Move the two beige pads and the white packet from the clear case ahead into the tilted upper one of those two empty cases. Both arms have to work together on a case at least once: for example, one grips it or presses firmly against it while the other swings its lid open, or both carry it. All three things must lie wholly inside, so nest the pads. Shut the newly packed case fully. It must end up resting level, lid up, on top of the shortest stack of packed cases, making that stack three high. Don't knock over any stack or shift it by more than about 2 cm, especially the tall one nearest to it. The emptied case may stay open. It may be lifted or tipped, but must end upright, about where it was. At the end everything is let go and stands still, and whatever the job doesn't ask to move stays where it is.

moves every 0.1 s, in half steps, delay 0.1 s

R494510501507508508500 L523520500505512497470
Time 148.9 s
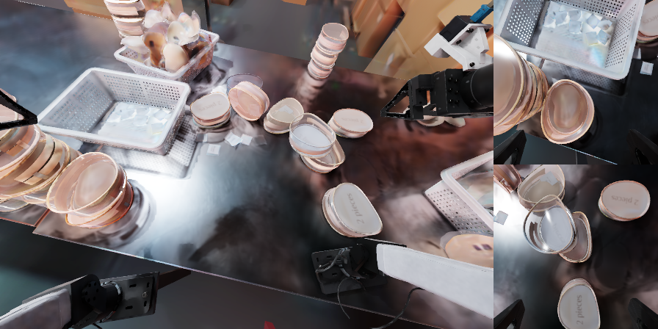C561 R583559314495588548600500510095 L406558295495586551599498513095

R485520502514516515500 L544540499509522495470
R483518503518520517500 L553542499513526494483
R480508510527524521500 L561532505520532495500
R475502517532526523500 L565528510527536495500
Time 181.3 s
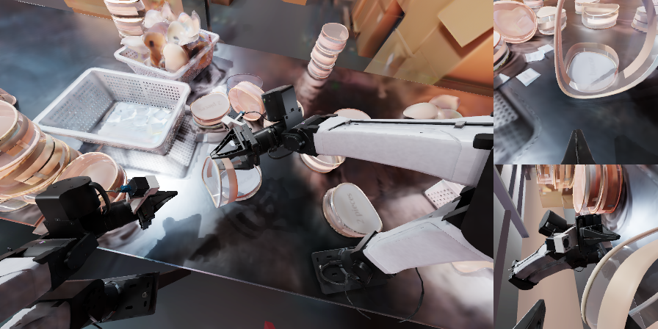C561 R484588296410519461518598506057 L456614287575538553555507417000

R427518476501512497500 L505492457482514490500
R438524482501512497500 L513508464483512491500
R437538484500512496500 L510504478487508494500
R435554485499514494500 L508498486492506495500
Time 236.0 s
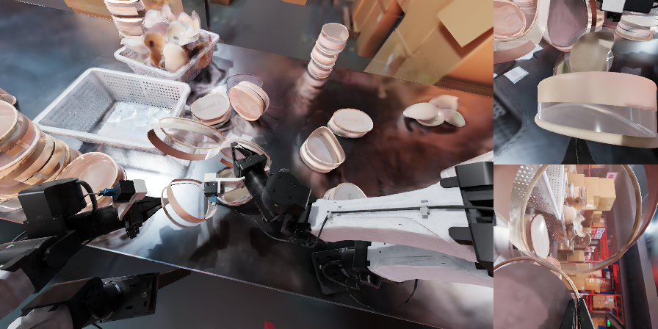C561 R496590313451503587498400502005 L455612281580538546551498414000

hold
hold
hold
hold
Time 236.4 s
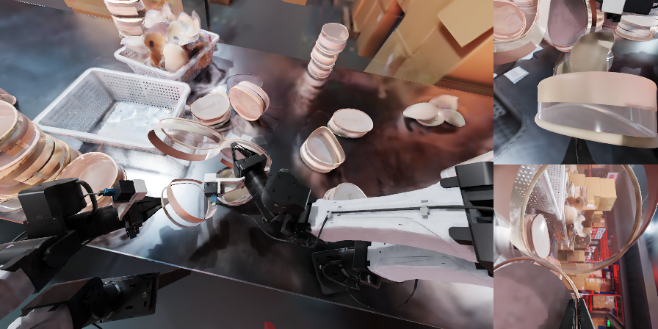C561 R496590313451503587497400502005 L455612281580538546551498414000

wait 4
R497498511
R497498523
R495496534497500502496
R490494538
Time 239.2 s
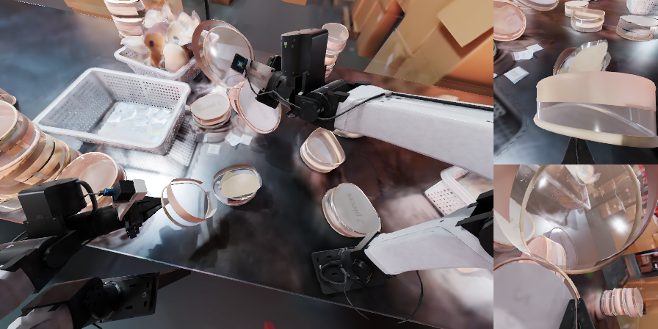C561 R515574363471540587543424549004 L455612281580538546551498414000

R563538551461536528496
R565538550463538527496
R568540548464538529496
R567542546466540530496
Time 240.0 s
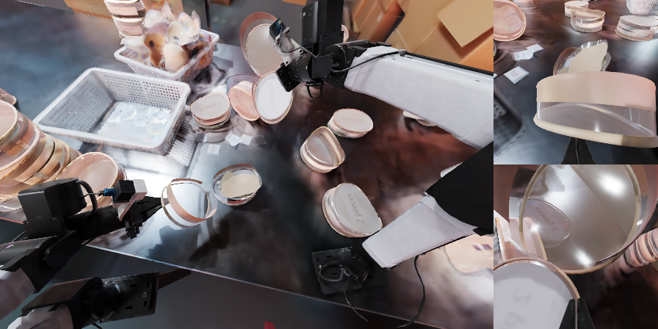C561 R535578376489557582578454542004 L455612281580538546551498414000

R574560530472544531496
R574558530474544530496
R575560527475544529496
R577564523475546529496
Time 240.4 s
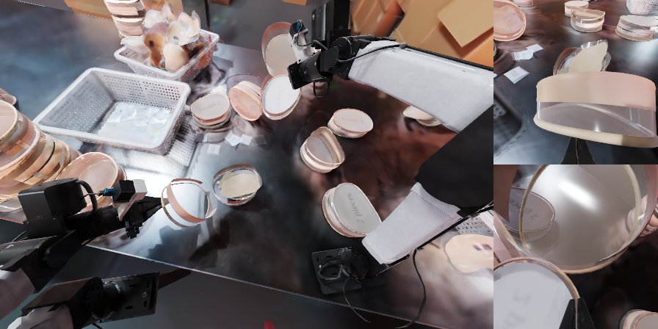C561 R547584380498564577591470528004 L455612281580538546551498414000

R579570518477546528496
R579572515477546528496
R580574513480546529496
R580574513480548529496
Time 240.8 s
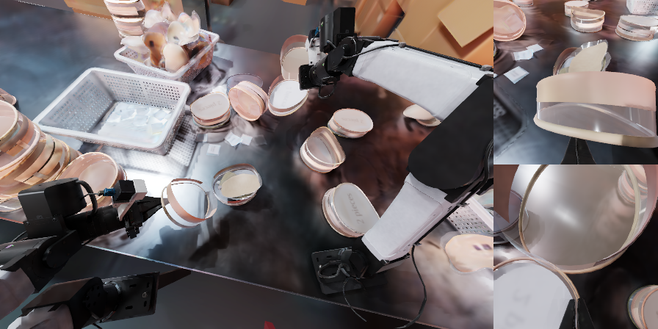C561 R558591383505571570599485508004 L455612281580538546551498414000

R570584512482544525496
R561592512483538522496
R545588508485530518496
R526596505488520512496
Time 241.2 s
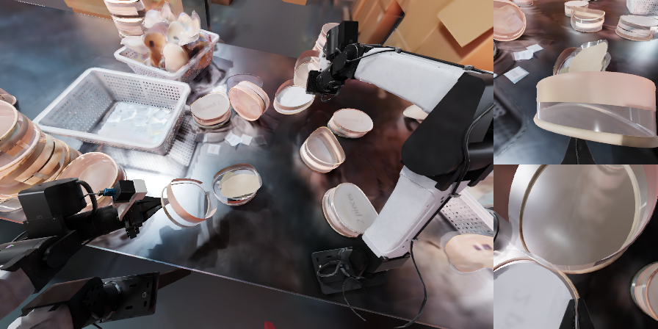C561 R569600384511577563599497487004 L455612281580538546551498414000

R512606504491512508496
R505600504493506504496
R502602508495504503496
R501592509
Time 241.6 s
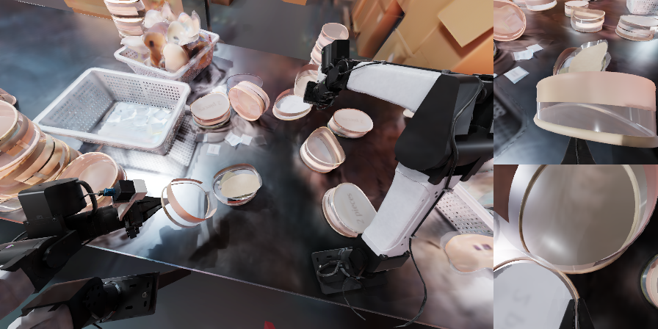C561 R571612384512579560598500480004 L455612281580538546551498414000

R499582510
R501572509
R502566508
R502560508
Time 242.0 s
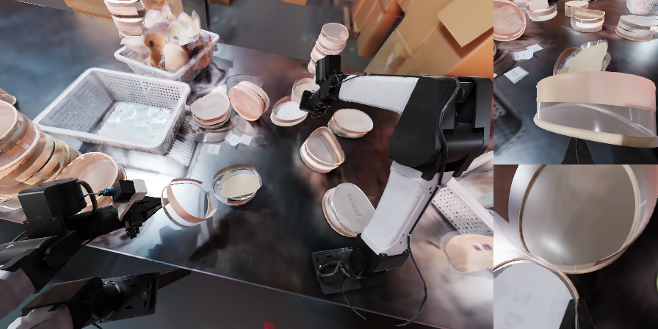C561 R571620384512579560598501479004 L455612281580538546551498414000

R503558505
R502556503
R502552499495500499496
R502552499493500497496
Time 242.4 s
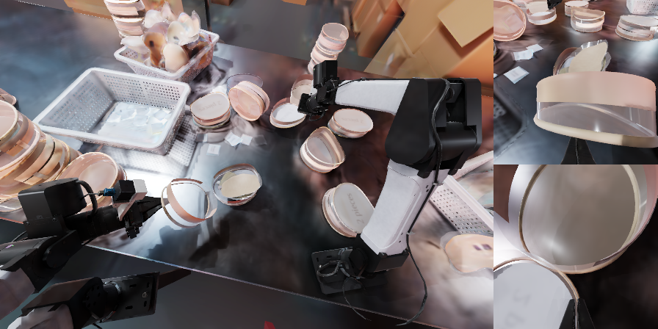C561 R570623385512578561598502479004 L455612281580538546551498414000

R501554497493500497496
R500556496493500497496
R500556496493500497496
R501550495493500497496
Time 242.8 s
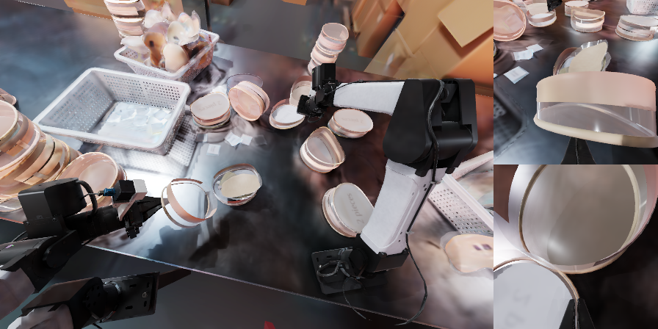C561 R570626385511578561598502479004 L455612281580538546551498414000

R502544496493500497496
R502540496493500497496
R504538495493500497496
R503540493492500498496
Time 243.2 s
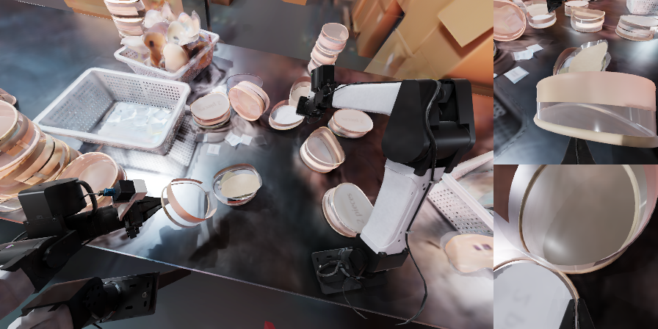C561 R570626386511578561598502479004 L455612281580538546551498414000

R503540493492500498496
R503536493492500498496
R502522496
R503506498
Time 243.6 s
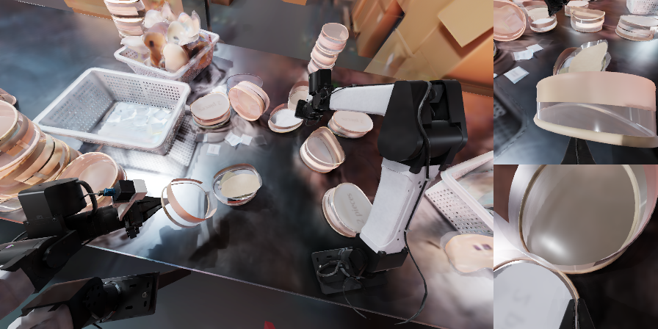C561 R570631385512580559598501479004 L455612281580538546551498414000

hold
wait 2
R502502499499500498515
R502502499499500498515
R502502499499500498512
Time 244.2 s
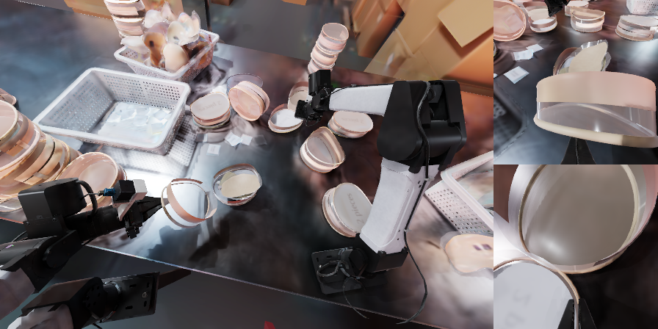C561 R570631385512580559598501479017 L455612281580538546551498414000

hold
hold
hold
R501494497
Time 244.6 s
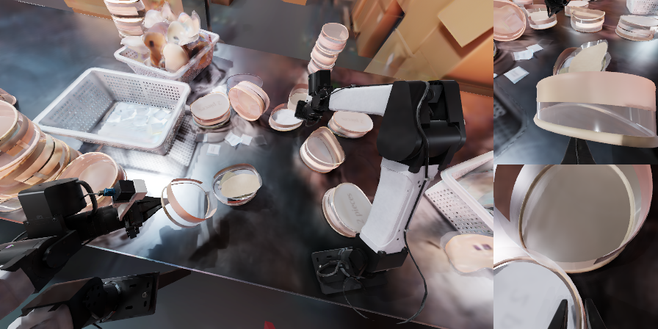C561 R570631385512580559598501479018 L455612281580538546551498414000

R501490497
R500484496
R500478496
R497458495
R497436495
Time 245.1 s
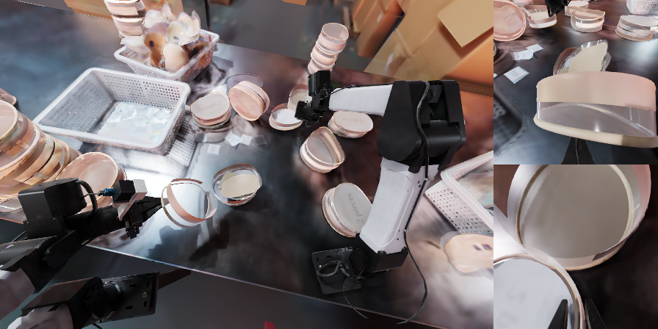C561 R571632384512581557598500479018 L455612281580538546551498414000

R495400491
R492362491508500502500
R488328484513498502500
R488356488513498502500
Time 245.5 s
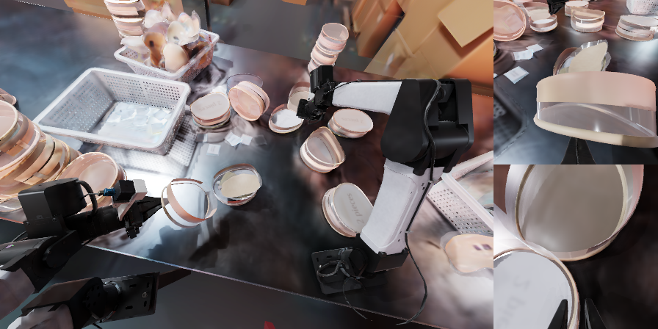C561 R571625382513583555598499479018 L455612281580538546551498414000

R488362477508498502500
R479402454501490502500
R468422431497480499500
R461432423499476498500
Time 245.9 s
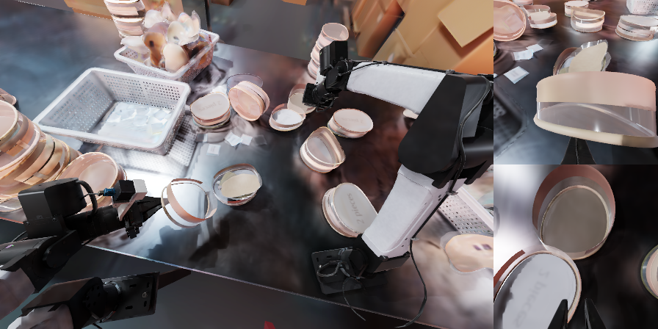C561 R569609379512581558598499481018 L455612281580538546551498414000

R451450415498468501500
R449468416498464501500
R450482418497464502500
R447482420499462503500
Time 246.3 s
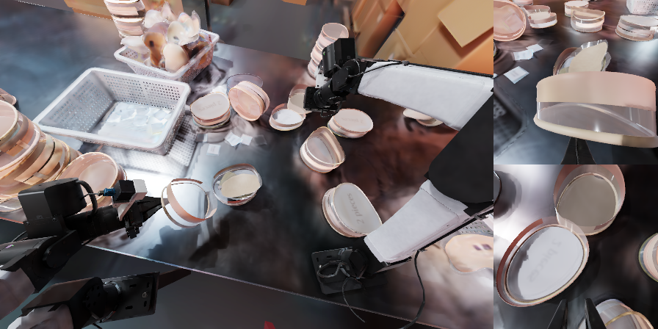C561 R563605366506583556600497494018 L455612281580538546551498414000

R444476422500460504500
R446474425502462503500
R445472428505462504500
R445476424502462503500
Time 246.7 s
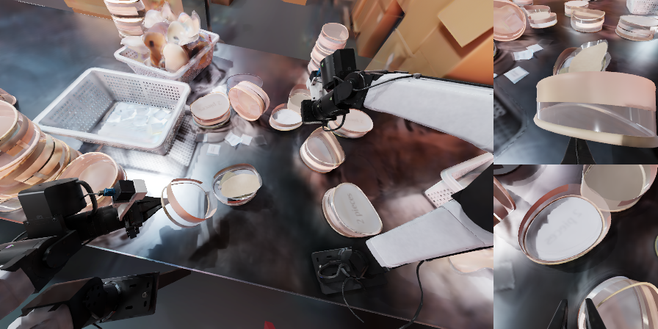C561 R556606352497585553599495514018 L455612281580538546551498414000

R447480424500462504500
R446482423500462504500
R448486417500462504500
R449488416498462504500
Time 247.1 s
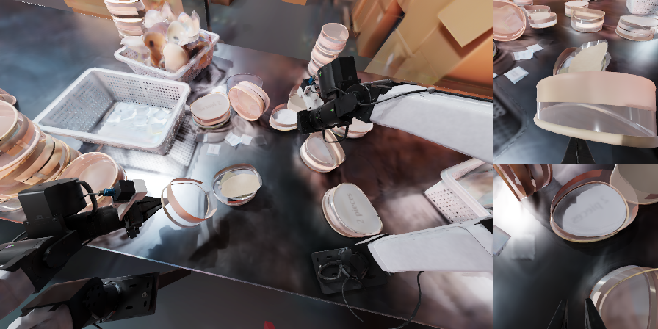C561 R550605343489586551596495529018 L455612281580538546551498414000

R448488414498462504500
R448488414496462505500
R452492412495462503500
R451494411495462503500
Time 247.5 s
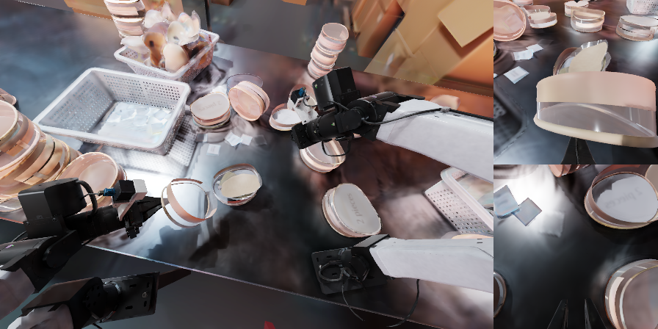C561 R543605331481587546589495545018 L455612281580538546551498414000

R451496408495462503500
R454496409493464504500
R454496409493464504500
R456496407493464504500
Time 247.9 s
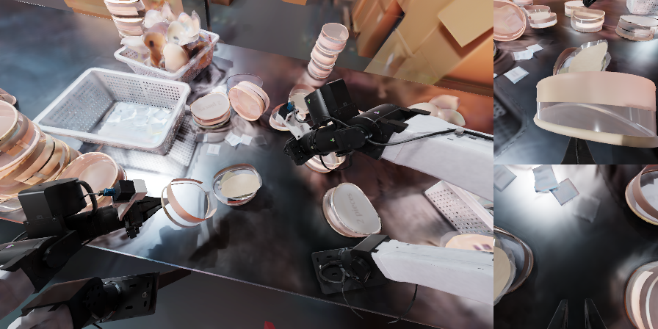C561 R536606318474588540579495561018 L455612281580538546551498414000

R457498409492464502500
R460498410492466502500
R464498417492468502500
R470500423492472502500
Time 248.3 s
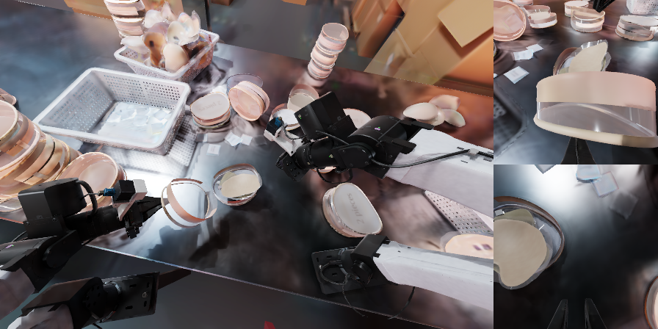C561 R529606307469589533567496574018 L455612281580538546551498414000

R476498433492476502500
R484496451493484504500
R488504461494488506500
R491510466496490505500
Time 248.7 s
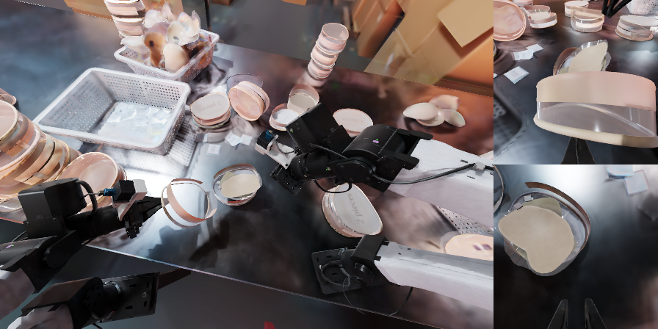C561 R525607299467590527559497581018 L455612281580538546551498414000

R489512469496490505500
R486506476498490508500
R482502483499492510500
R483504480499492510500
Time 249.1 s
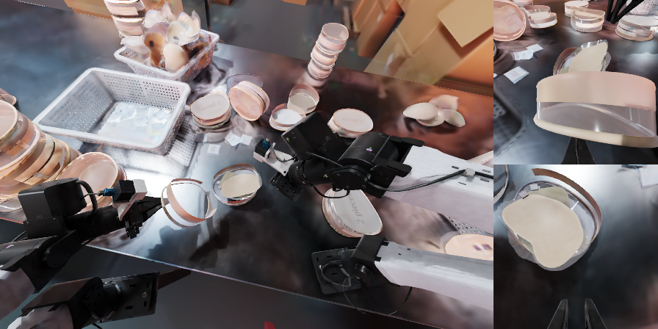C561 R524611296467591524556498583018 L455612281580538546551498414000

R481504481498490508500
R482502483498492508500
R485498486498494508500
R489498486498494508500
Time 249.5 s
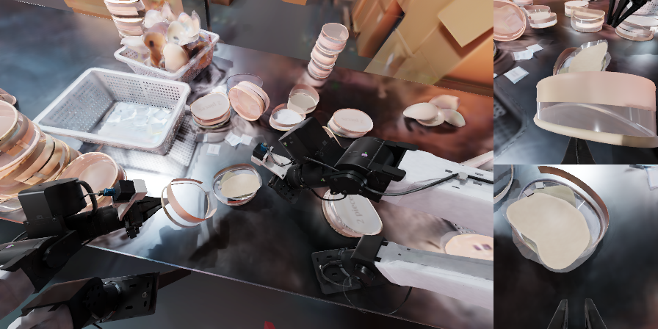C561 R523612295466591524554498584018 L455612281580538546551498414000

R492498486497496507500
R493498488497496507500
R491496489497496507500
R491496489497496507500
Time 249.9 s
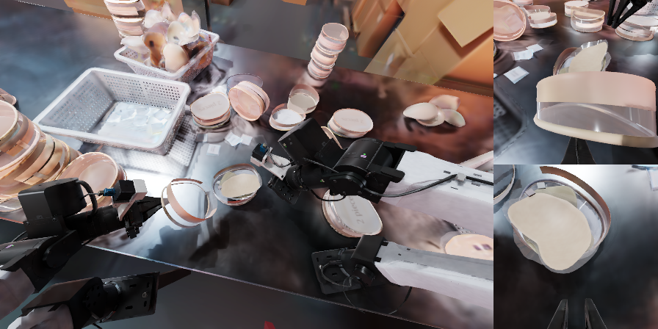C561 R523612294466591524554498584018 L455612281580538546551498414000

R494496490499496505500
R496496493
R498494497
R497492499
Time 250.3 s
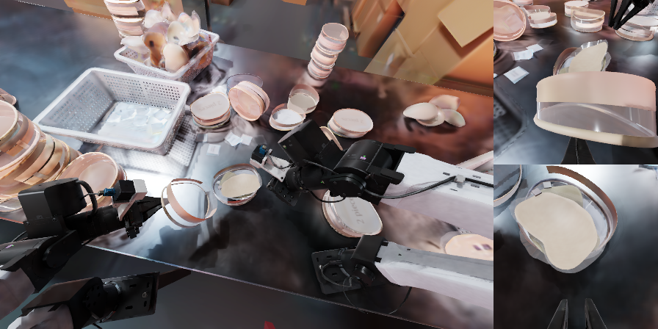C561 R522612293464591522553501585018 L455612281580538546551498414000

R498496501
hold
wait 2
R497508495491508489507
R494514487483518480507
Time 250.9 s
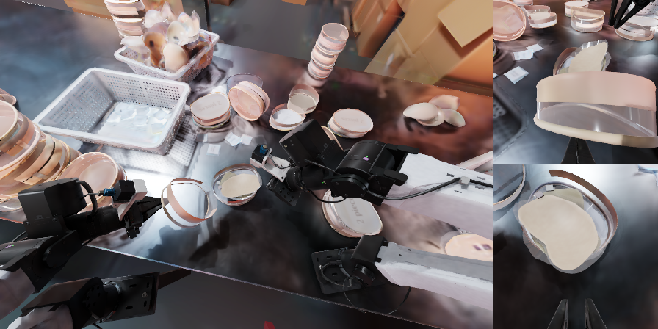C561 R522612293463590522552501585019 L455612281580538546551498414000

R492522484476526468500
R497524483473532463500
R504526484473536460500
R512526481472538458500
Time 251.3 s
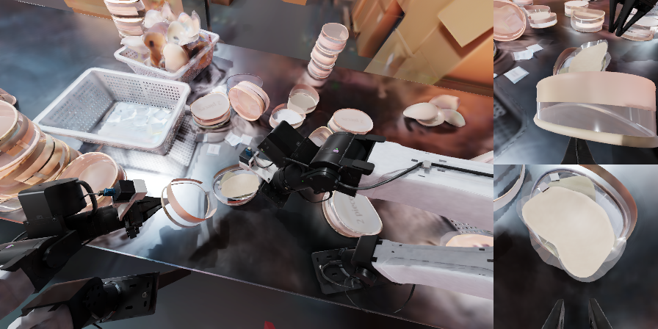C561 R517614290475596513557504582024 L455612281580538546551498414000

R515538482477534462500
R518550484480528467500
R519558489488520477500
R516558495495514484500
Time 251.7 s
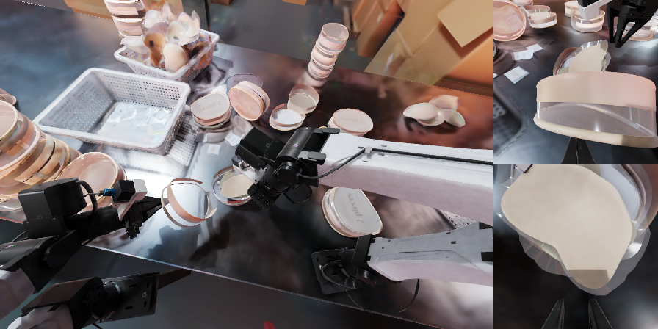C561 R516620287490599504567504574024 L455612281580538546551498414000

R508544502498510489500
R501536509499508491500
R493522516502506492500
R491514517502506492500
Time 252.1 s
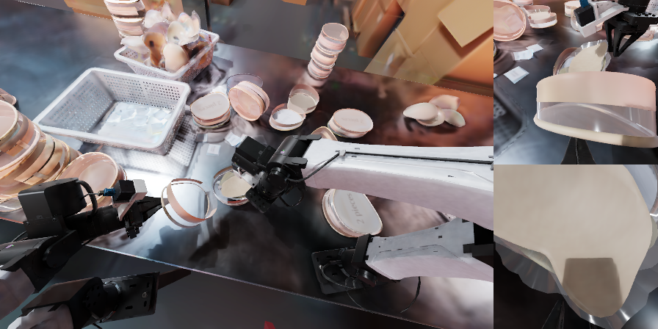C561 R516626287493600502570503572024 L455612281580538546551498414000

R488506519503506493500
R485502521501506495500
R491502517501506495500
R498500513500504493500
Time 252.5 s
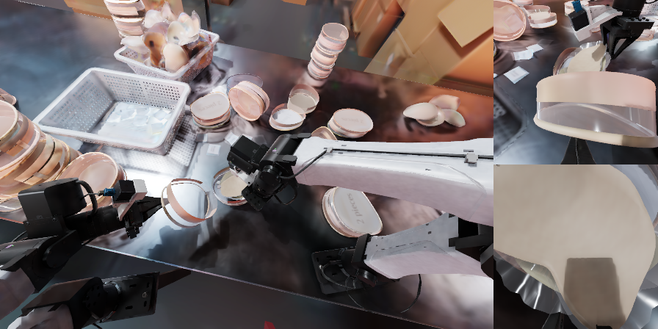C561 R514627288493600503570503571024 L455612281580538546551498414000

R514486503506502499500
R522470501513502506500
R529452501524498516500
R533436504532496525500
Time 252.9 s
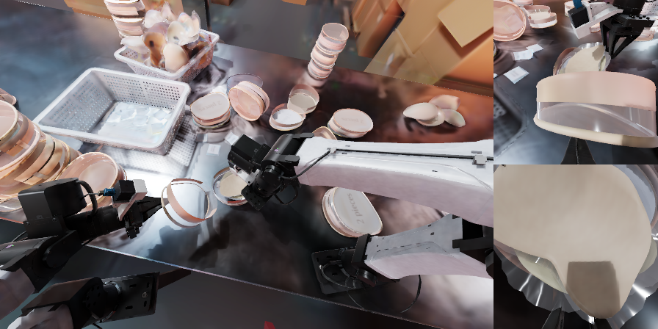C561 R514625288490599505570503571024 L455612281580538546551498414000

R527430510536494529500
R523432514537492531500
R515458517527496518500
R508482516516498507500
